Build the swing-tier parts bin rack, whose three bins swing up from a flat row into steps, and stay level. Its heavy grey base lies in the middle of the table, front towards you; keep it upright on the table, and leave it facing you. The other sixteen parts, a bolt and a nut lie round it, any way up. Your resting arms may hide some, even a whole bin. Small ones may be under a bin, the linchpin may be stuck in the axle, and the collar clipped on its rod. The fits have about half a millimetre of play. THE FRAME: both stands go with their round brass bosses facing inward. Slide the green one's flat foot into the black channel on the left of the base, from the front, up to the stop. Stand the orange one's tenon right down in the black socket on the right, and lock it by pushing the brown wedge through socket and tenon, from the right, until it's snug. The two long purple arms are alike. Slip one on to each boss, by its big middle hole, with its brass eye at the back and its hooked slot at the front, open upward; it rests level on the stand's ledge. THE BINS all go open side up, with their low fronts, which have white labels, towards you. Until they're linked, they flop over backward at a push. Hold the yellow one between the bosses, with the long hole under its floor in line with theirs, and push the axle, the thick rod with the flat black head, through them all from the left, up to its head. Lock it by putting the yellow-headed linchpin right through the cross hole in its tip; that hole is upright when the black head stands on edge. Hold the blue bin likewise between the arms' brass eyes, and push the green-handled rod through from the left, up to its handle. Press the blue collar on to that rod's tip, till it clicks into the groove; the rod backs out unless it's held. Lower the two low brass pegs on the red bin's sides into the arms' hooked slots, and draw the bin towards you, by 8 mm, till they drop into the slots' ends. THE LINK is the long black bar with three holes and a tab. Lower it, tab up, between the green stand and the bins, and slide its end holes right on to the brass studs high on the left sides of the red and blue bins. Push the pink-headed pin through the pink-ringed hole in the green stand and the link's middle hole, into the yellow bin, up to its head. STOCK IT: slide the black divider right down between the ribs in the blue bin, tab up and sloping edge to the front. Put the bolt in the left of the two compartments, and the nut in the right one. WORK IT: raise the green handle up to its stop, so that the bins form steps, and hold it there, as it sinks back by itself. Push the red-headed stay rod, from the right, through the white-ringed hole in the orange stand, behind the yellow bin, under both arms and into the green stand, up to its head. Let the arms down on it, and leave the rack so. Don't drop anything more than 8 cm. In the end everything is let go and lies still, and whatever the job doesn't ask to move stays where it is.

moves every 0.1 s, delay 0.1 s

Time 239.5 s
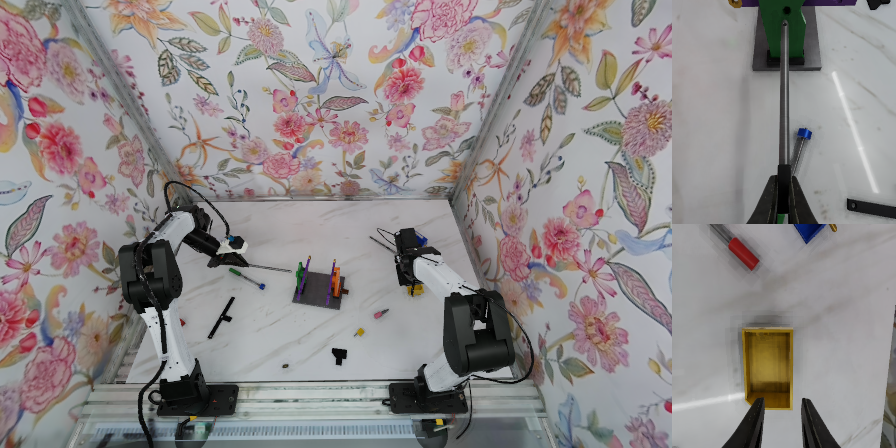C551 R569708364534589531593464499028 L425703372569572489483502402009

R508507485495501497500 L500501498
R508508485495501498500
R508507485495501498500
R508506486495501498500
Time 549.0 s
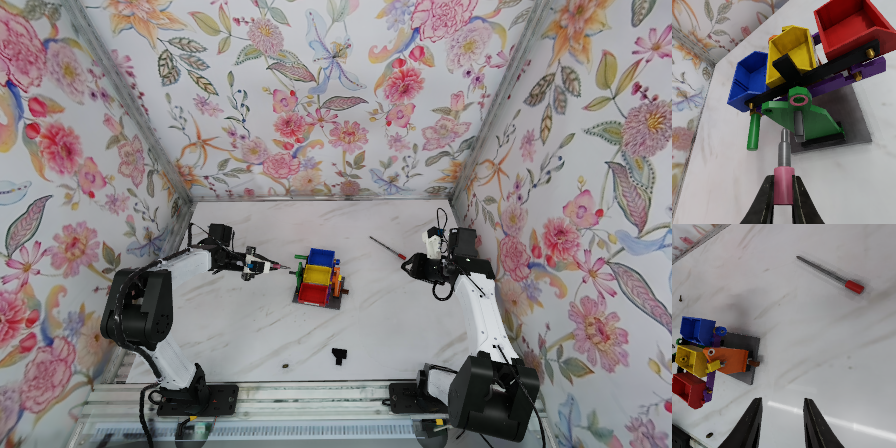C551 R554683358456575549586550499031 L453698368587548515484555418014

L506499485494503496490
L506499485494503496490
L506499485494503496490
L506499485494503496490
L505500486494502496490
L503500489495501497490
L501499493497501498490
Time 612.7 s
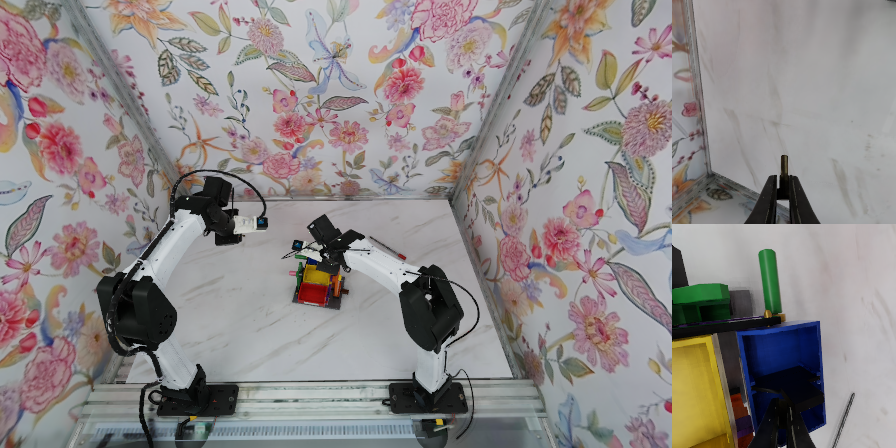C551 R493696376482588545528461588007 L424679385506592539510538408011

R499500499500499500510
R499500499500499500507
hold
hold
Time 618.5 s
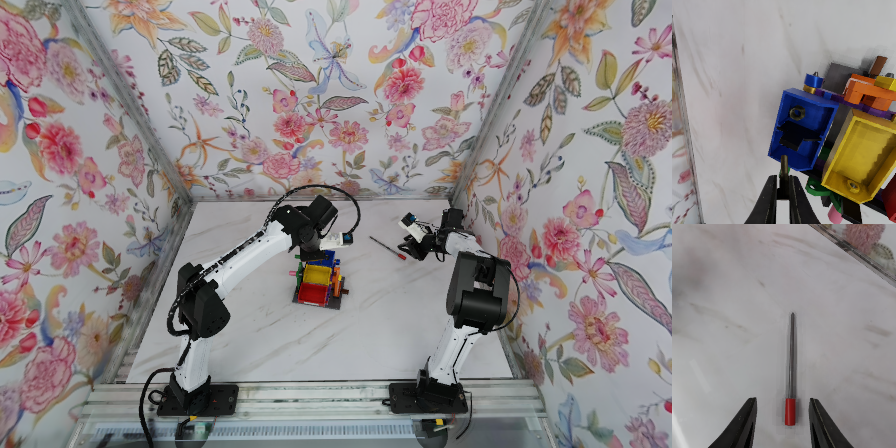C551 R560704396443566549563498577039 L485683374510592537509537407011

R510522493504499510500 L495505503501498502490
R506523493504499509500 L495505503501498502490
R505525491502499508500 L495506502501498502490
R506525491501500508500 L496506502501498502490
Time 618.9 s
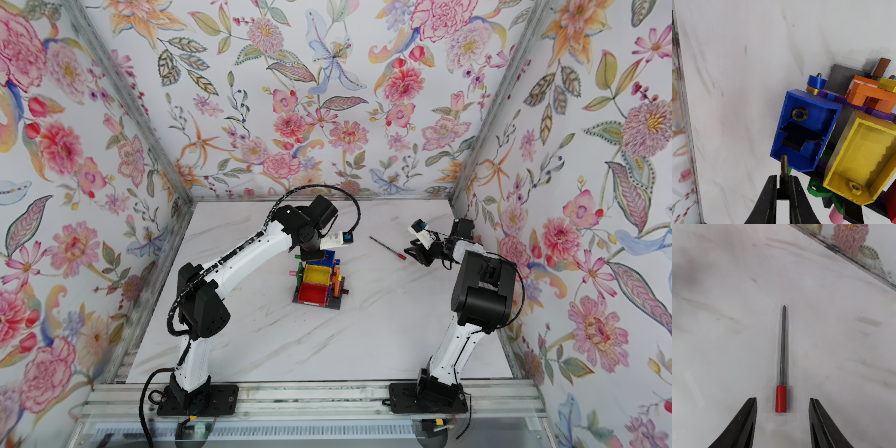C551 R565708395440559553565497576039 L485682374510592538510537408011

R505522492501500507500 L495506502501498502490
R503520492500500507500 L495505502501498502490
R502520491500500507500 L495505501501498502490
R502520491499499507500 L495504501501498502490
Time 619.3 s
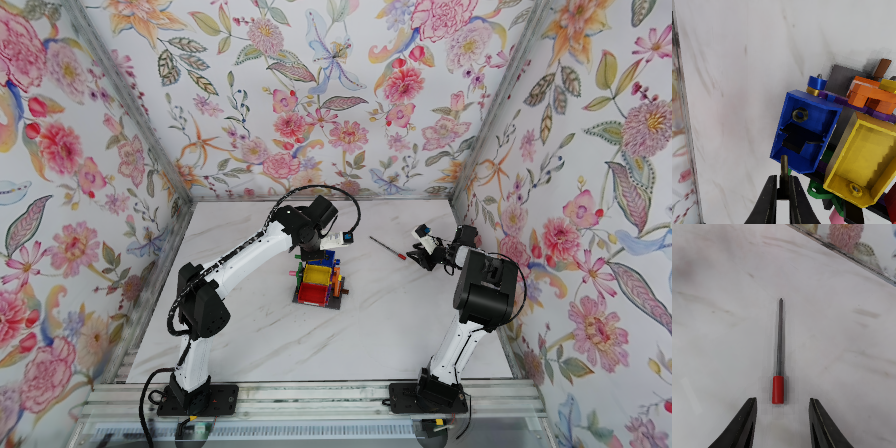C551 R567711394439556556566497575039 L485683375510592538510537408011

R502521490499500507500 L495504501501498502490
R502520491499500506500 L494504502501498502490
R500517491498499506500 L494504502501498502490
R499515492498499505500 L495504501501498502490
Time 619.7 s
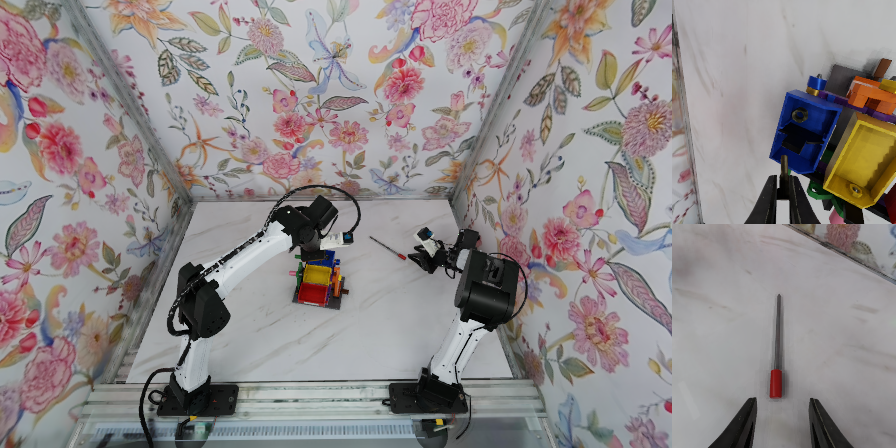C551 R569713393438554557566496575039 L485683375510592538510537408011

R498513493497499505500 L495504501501498502490
R498513493497499505500 L495503501501498502490
R498513493497499505500 L494503501501498503490
R498513493497499505500 L495503501501498503490
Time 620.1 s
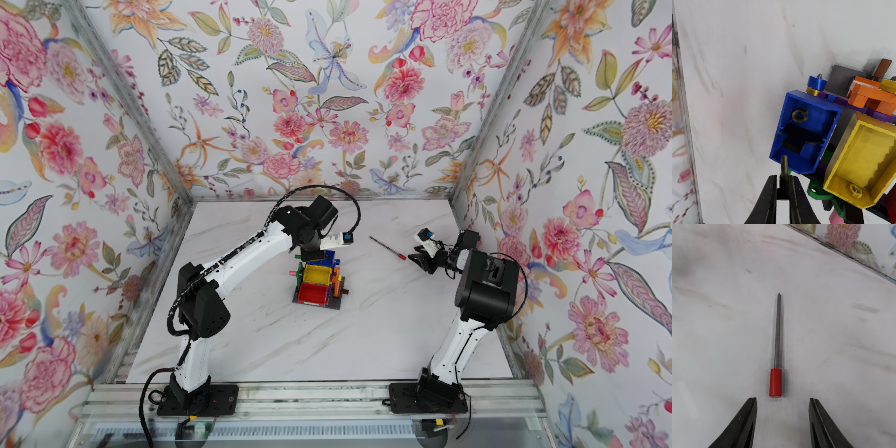C551 R569713393438554557566496575039 L485683375510592538510537408011

R498513493497500505500 L494503502501498502490
R498513493497500506500 L494503502501498502490
R498513493497500506500 L494503502501498502490
R497513492497499506500 L495503501
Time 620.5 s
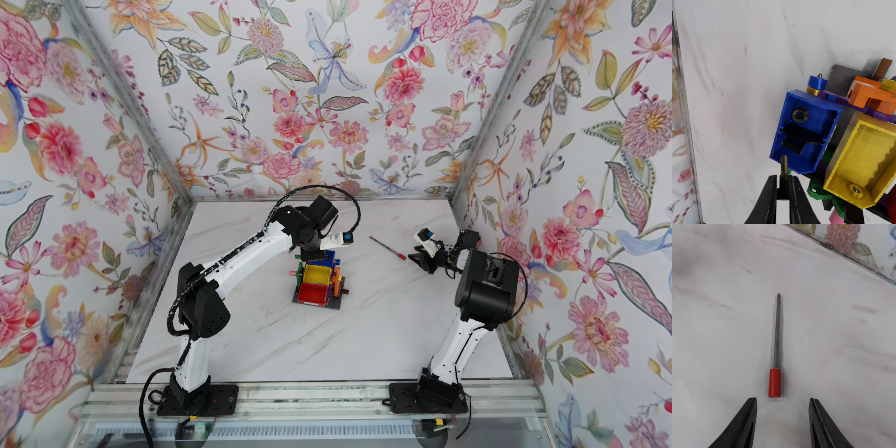C551 R569713394438554557566495575039 L485683375510592538510537408011

R497514492496500506500 L495503501
R497514492496500506500 L495503501
R498514492496500505500 L495503501
R498514492496500505500 L497501501
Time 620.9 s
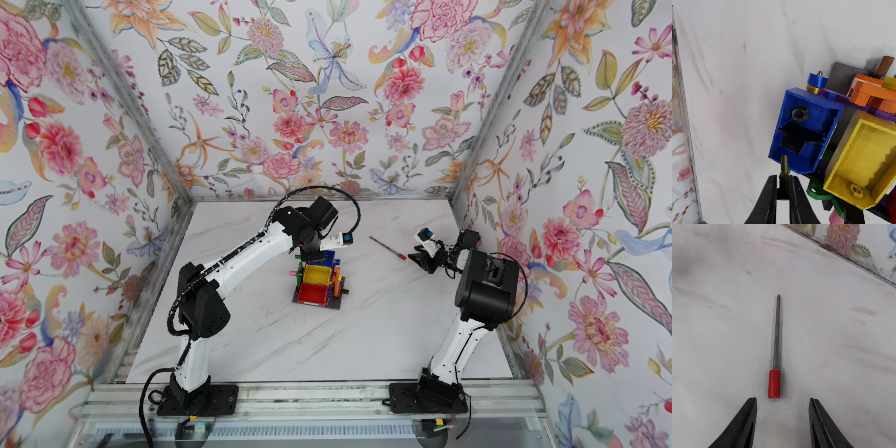C551 R569713394438553558566495575039 L485684375509592538510537408011

R498514492496500506500 L498498501
R498514492496500506500 L499497501
R498514492496500505500 L499497501
R498514491496500505500 L499497500
R498514491496500506500 L499497501
R498514491496500506500 L499497500
R498514492496500505500 L499497500
R497514492496500505500 L500497500
R497514492496500505500 L499497500
R497514492496500506500 L499497501
R498514491496500506500 L499497501
R493518494497499504500 L498500502
R489522497498499503500 L497503503500499500490
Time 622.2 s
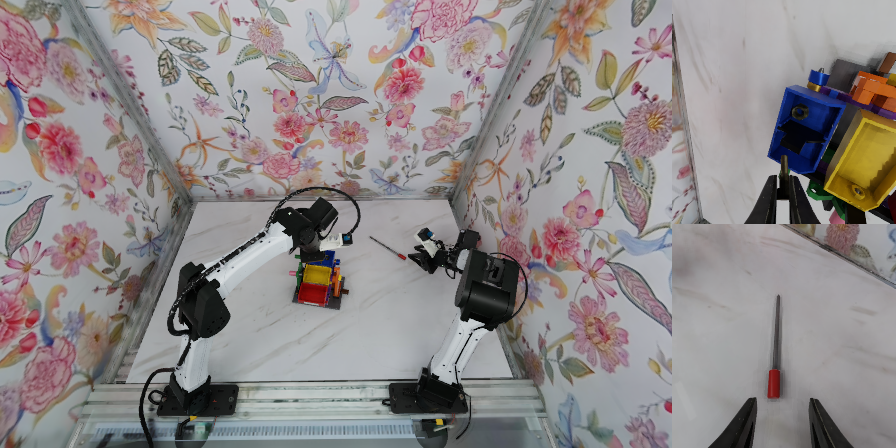C551 R569713394438553558566495575039 L484685375507592539510538408011

R487526498496499504500 L497506503
R486529499494500506500 L497507503
R487528500494500506500 L497509503
R489526500494501505500 L497508504502499500490
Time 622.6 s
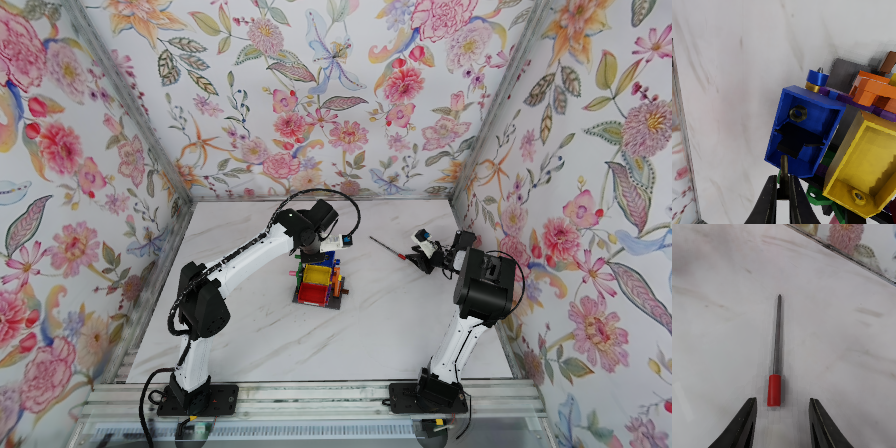C551 R567715395437553558565494576039 L484686375507592538510537408011

R490524500495501505500 L497507504
R490523501496501504500 L498505504
R491524501496501504500 L498502504502499498490
R491524500495501503500 L499499505503499498490
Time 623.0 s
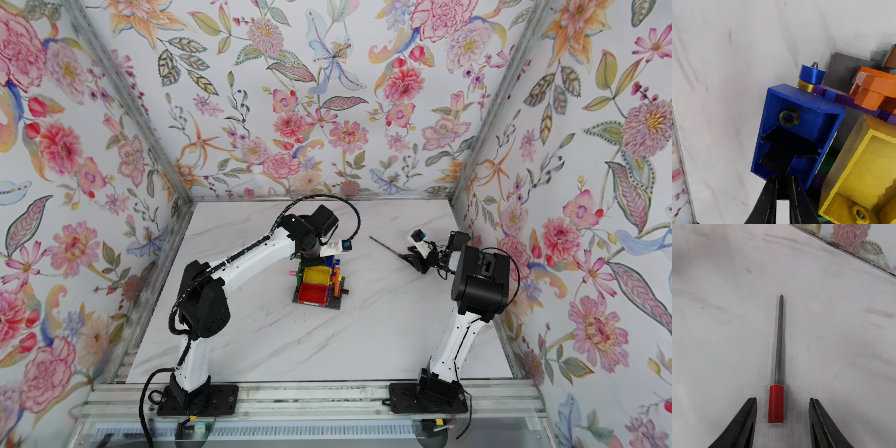C551 R564719397436552557565496576039 L483692375505593537510537408011

R493523498495501503500 L499497504503499498490
R496519497495501503500 L498498503502499498490
R498517496496501503500 L498498503
R499516495495502503500 L498497503
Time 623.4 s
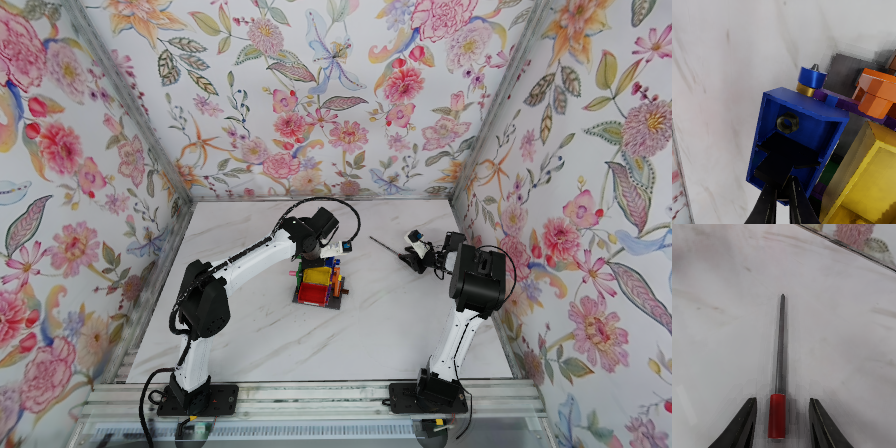C551 R562721398436552557565497576039 L484694375506592538510537408011

R498516495495501502500 L498498503
R498516494495501503500 L498499503
R498516494495501503500 L498498502
R498516494495501503500 L498495502
